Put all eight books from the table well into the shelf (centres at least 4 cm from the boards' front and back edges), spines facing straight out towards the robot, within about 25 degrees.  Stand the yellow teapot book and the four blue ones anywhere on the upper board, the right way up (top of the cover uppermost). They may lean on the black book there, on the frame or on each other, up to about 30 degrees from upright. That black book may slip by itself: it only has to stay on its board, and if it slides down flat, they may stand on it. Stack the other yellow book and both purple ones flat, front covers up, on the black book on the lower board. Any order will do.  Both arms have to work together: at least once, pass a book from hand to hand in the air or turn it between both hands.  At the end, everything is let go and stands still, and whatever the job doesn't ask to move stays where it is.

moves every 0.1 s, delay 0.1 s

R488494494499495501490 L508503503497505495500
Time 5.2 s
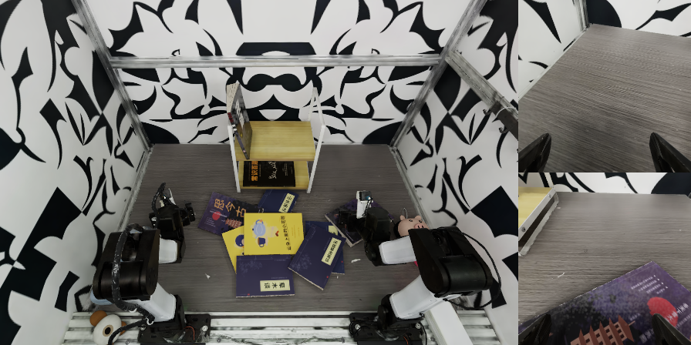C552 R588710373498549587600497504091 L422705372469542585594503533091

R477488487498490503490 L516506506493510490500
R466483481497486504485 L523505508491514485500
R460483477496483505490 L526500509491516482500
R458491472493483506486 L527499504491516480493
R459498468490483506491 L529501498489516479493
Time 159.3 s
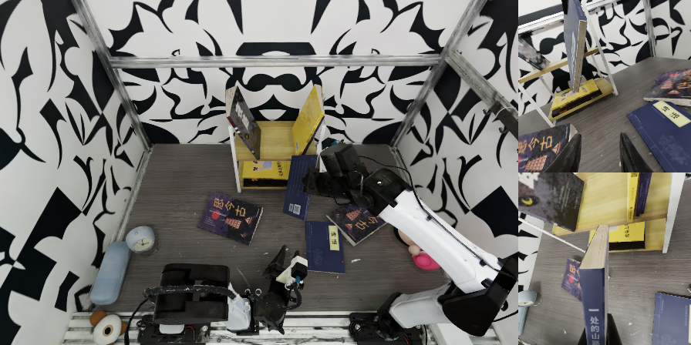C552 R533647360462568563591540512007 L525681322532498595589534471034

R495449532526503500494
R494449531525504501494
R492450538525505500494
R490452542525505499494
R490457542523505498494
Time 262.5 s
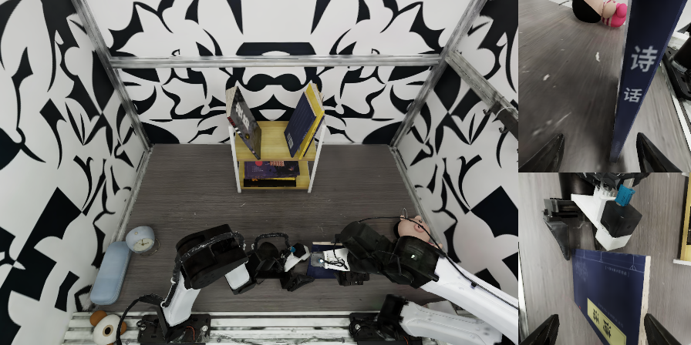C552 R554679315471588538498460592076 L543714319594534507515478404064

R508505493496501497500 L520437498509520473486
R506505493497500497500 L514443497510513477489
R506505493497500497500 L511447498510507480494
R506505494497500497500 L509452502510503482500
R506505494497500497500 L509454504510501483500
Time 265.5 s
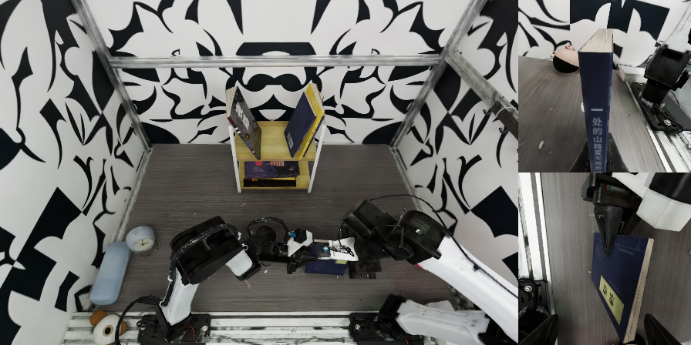C552 R558670313480596521495477597077 L548695322599510494495483402007

R490481520512501507500 L496488488501506499494
R489481521512501507500 L497488486501507499494
R490482520512501507500 L498491486501507499494
R492486518510501505500 L498495486501507499494
R494491513507501504500 L499498485501507499494
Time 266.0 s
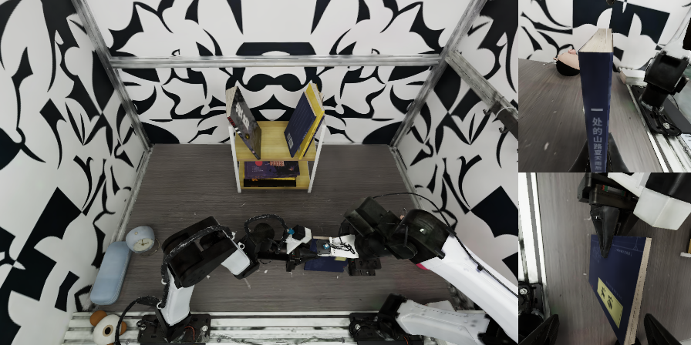C552 R557667315477594527496472596077 L547692322599510495496483401007

R496495509505501502500 L499497485501507499494
R497498505503501501500 L499497485501507499494
R499499502 L499496485501507499494
L500496486501507499494
L500496489502505499494
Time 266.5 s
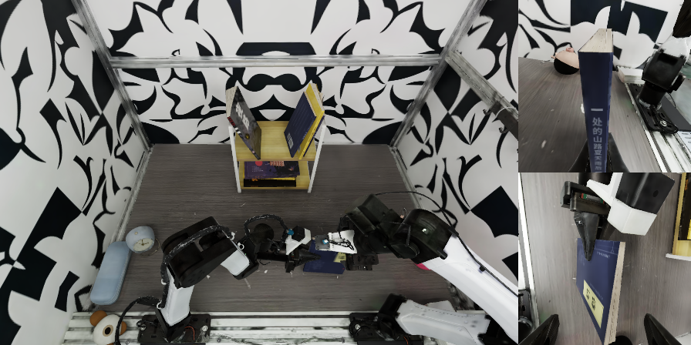C552 R556665318475592531497467594077 L547692321599510492494483402007

R500501498 L501497493502503499494
R500501498 L500499497
R500501498 L501500498
hold
hold
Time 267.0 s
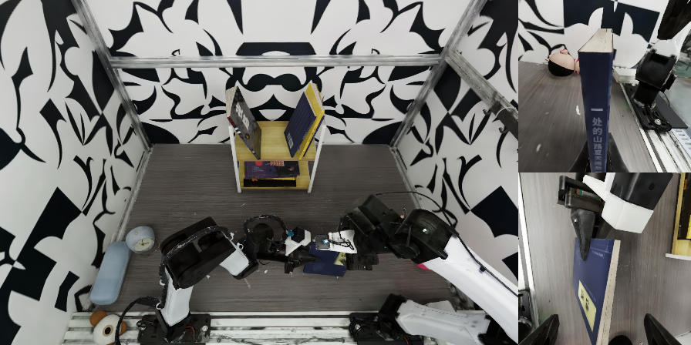C552 R556665318475592531498467594077 L547691320599509489491484402007

hold
hold
hold
hold
R508503493499502502500 L497491513501495498494
R514504486498505504500 L494482526501490497494
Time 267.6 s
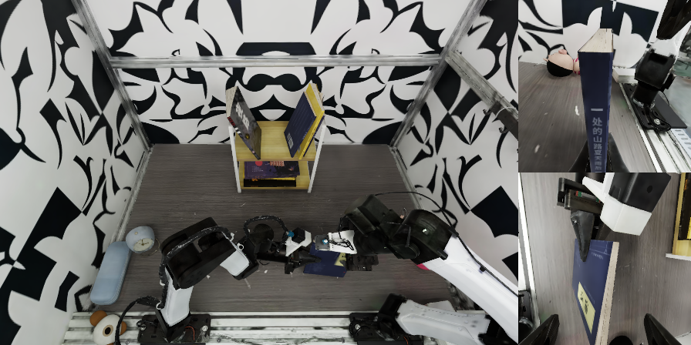C552 R556665318475591531498467594077 L547691319599509489491484402007

R520506481498508506500 L492474537502485496494
R515508484497506504500 L493477533502487497494
R513511486495507504500 L491478536501485497494
R512512487495508505500 L490479537500484498494
R513515485494509505500 L488475543500482497494
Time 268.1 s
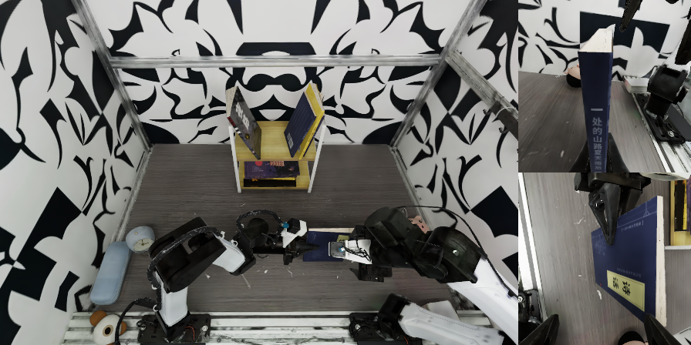C552 R562665312470589536507465593077 L544683327600504500501489401007

R509512488495507504500 L490478536500485497494
R507510490495507505500 L489477536500485497494
R507511493495508505500 L487475537499485496494
R508513493495510505500 L483470542500482496494
R505510494496507504500 L487473535500485496494
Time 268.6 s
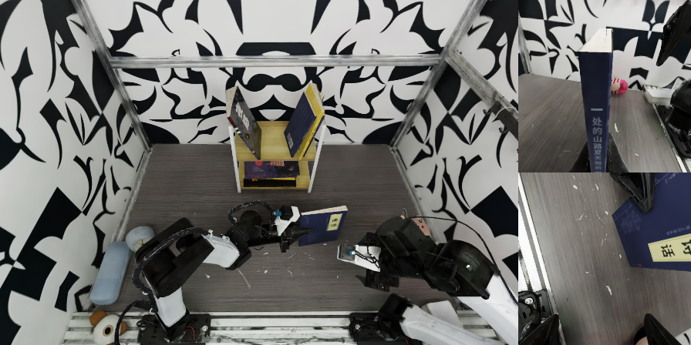C552 R567668309469587537521468592077 L539675339598500519519492402007

R503508497496507504500 L485472534500485495494
R503509501496508504500 L483472534500485495494
R504510502497510505500 L477469538501482495494
R501508502498507504500 L482472532501485495494
R498505506498507504500 L480470530501485495494
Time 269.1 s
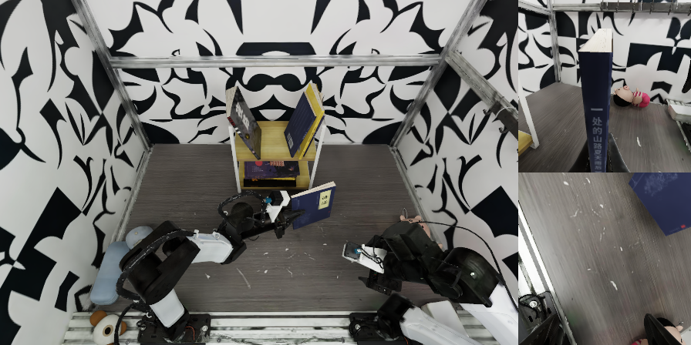C552 R570670308470587539532471590077 L532665349594494535534494406007

R497504512498508504500 L478470531501485495494
R497505516498510505500 L473467535501482494494
R496505513498507504500 L478471529501485494494
R494505515499507504500 L477470527502485494494
R494505518499508504500 L474469526502485494494
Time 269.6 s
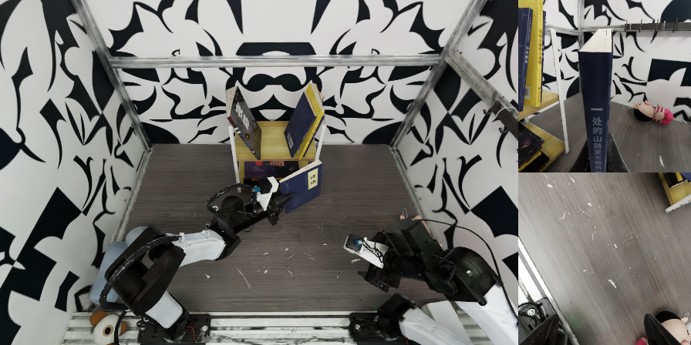C552 R571670312472587542542472586077 L525657356587489548548495412007

R495506523499510504500 L468464529503482494494
R496505519499508503500 L475469524502485494494
R495505520499508504500 L474468522503485494494
R496505522499509504500 L472468521503484494494
R497506525499511504500 L467466523504482494494
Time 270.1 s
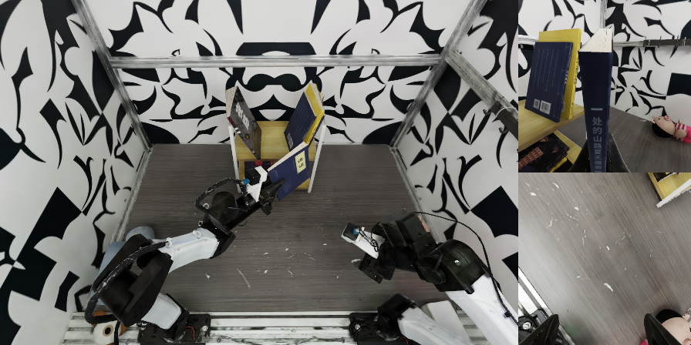C552 R571671317475586544552474582077 L517648362579482559559496420007

R498507528499512505500 L465460524505479494494
R499508530499514506500 L466457526506476495494
R499506524500511506500 L474467522504480497494
R499508524500511507500 L482474526502479500494
R501509525500512508500 L490481531499477503494
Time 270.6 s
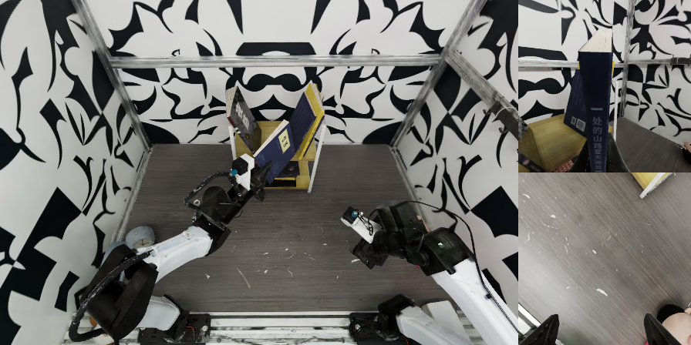C552 R572673326480587546565477572077 L508636368564474572575497433007

R504511528500515508500 L500488538495474505494
R504512529500515509500 L510497542491473507494
R505512528500515510500 L515513545486473510494
R506511527501516511500 L513523545483472513494
R507511525501516511500 L509526542483472514494
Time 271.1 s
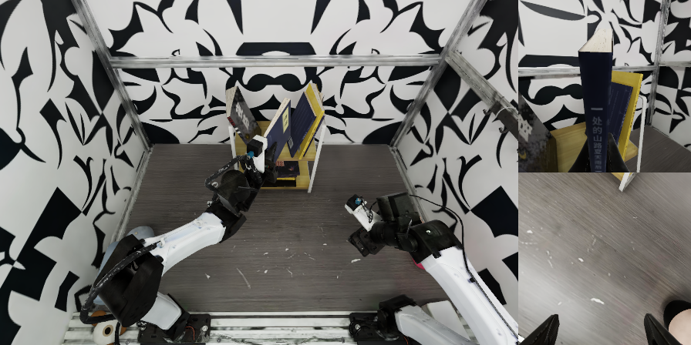C552 R576678335483586547580484558077 L512629379544479587589500455007

R506510522502514511500 L506524535484473513494
R503508518502510509500 L501521526488479511494
R503508516501509508500 L499520521489480511494
R504508515501509508500 L498518518490481510494
R505509514501510508500 L501515517491482509494
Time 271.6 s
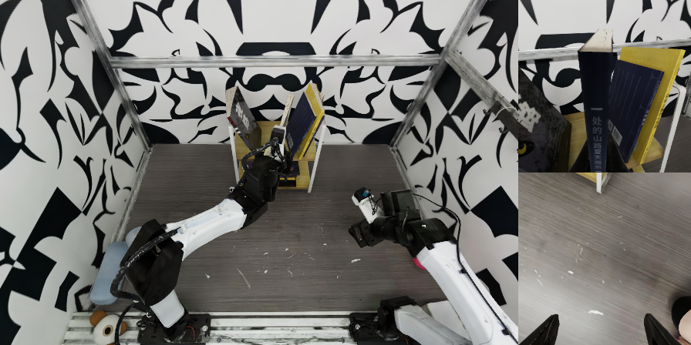C552 R579681341484585551590491543077 L517634389523496597597507478007

R503508511501507506500 L500513512493487507494
R501507510501505506500 L499513510493488507494
R502506510501505505500 L498512509494488507494
R504508509501505506500 L501510509494488507494
R504508509501506506500 L502511508495488508494
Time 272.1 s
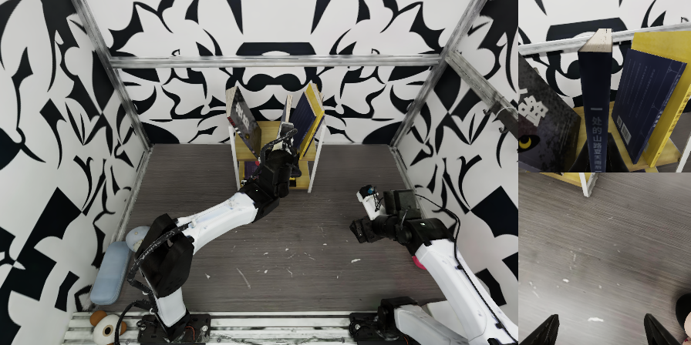C552 R582683344485584553594496534077 L518636392508504600599513491007

R505508509501506506500 L501512507494488508494
R502506508501504505500 L499511507495490507494
R500505507501502504500 L498510506496493505494
R498504505 L497508505497495504494
R498504504 L498507505498496503494
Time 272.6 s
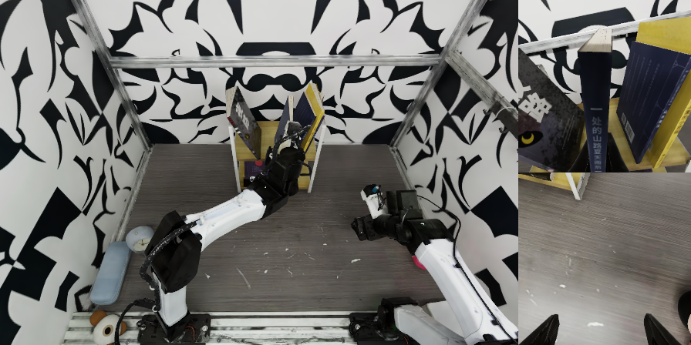C552 R583683345485583554596499528077 L519638392501507600598518498007

R499505503 L499506505498497502494
R499505503 L499505505498497502494
R499504503 L499505504499497502494
R499501503 L499504502
R499500502 L498503501
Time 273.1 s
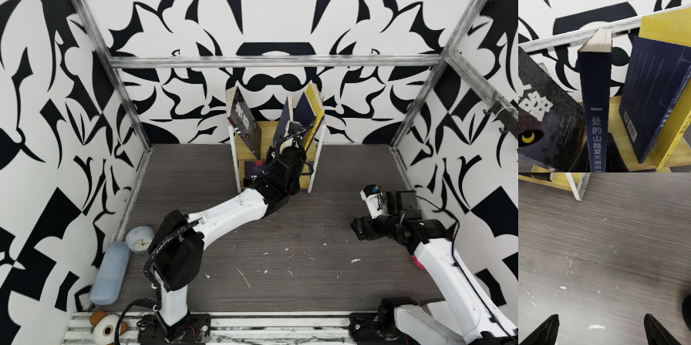C552 R583685346484583554596500528077 L519639393498508600598520500007

hold
hold
L502502509
L505504517
L507507523
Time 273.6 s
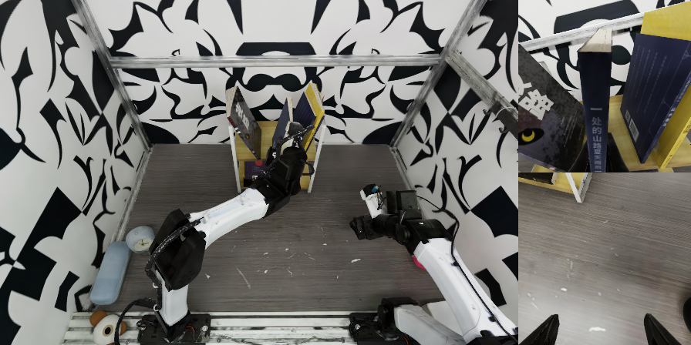C552 R583685346483582554596501528077 L520640395497508600598521501007

L507509526
L505508526
L507505524
L510504518500503498494
L512505513500503499494
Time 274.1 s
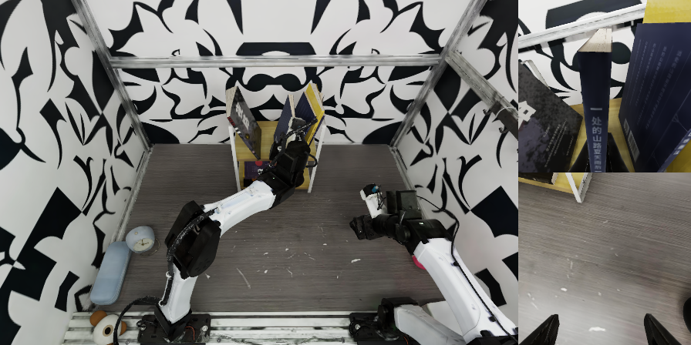C552 R583685346483582554596501528077 L522644404495509599598522503007

L513506508500503499494
L513508506
L514509504
L515511503
L514512503
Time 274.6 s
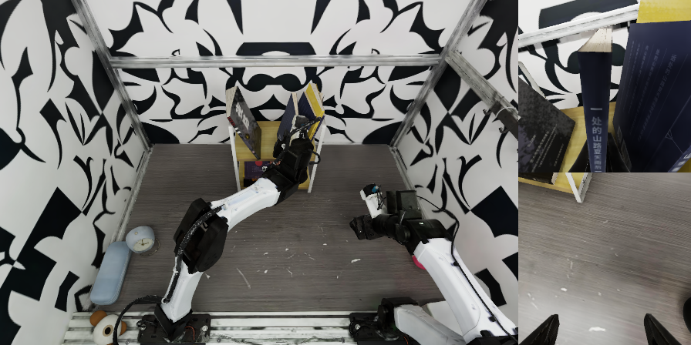C552 R583685346483582554596501528077 L525644407495508600598521503007

L515514501
L515515500498503500494
L515516500498503500494
L516518500498503500494
L517519500498503500494
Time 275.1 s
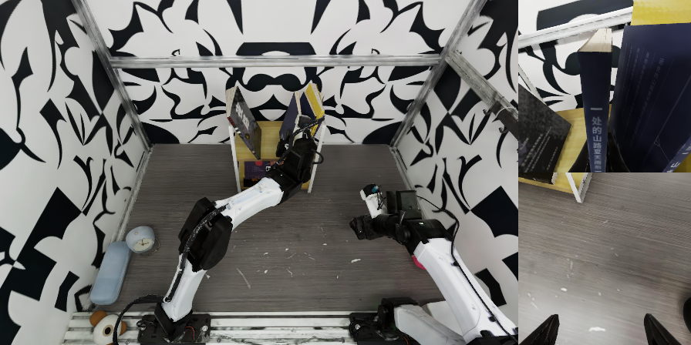C552 R583685346483582554596501528077 L527645407495507600598521504007

L515519499498503500494
L513519499497503500494
L511520499497503500494
L511520499497503500494
L511520499497503500494
L511520499497503501494
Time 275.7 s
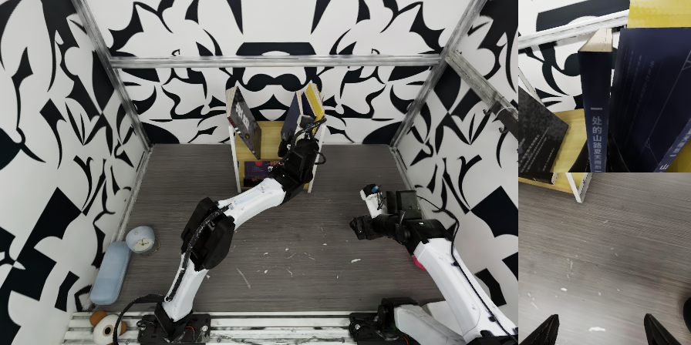C552 R583685346483582554596501528076 L528644408494505600598520505007

L510520499496503501494
L509519499496503502494
L509519500496503503494
L508519500496503503494
L508519500495503503494
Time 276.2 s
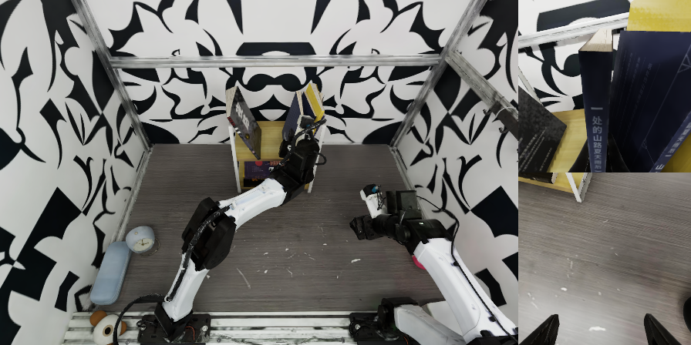C552 R583685346483582554596501528076 L529644407494504600598518505007

L507519499495503503494
L507519499495503503494
L507519499495503503494
L506519500495503503494
L506519500495503503494
L507519499495503504494
L507519499495503504494
L506519499495503504494
L506519499495503504494
L505510499495503504517
L504501499495503503517
L503500499496502504514
L496482500
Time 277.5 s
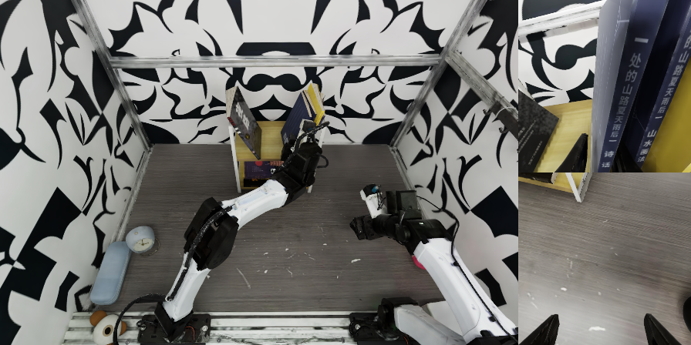C552 R583685346484582554596501528076 L531651407496511599598520502022

L497477489
L496476478503501500500
L496476467503501500500
L496471461504501499500
L495460463507501497500
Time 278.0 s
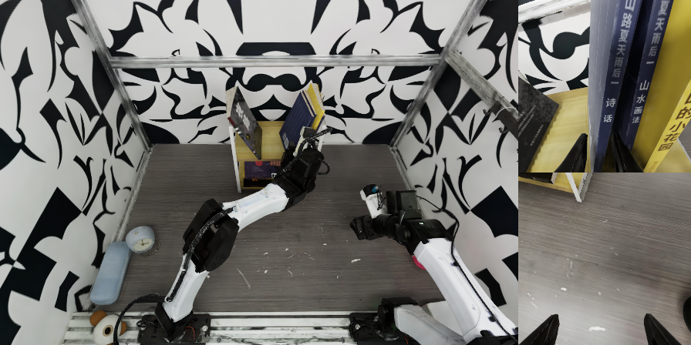C552 R583685346484582554596501528076 L531656402496515599597524500023

L493454474508500495500
L488449481509498493500
L479443488510495492500
L474442489510494492500
L473441489511493491500
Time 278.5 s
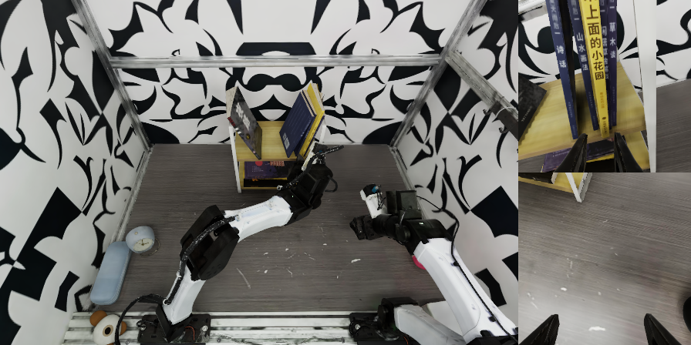C552 R583685346484582554596501528076 L537660392503518598596528492023

L473442490511493491500
L475443489511492491500
L475443490511492491500
L474443490511492491500
L473443493511492491500
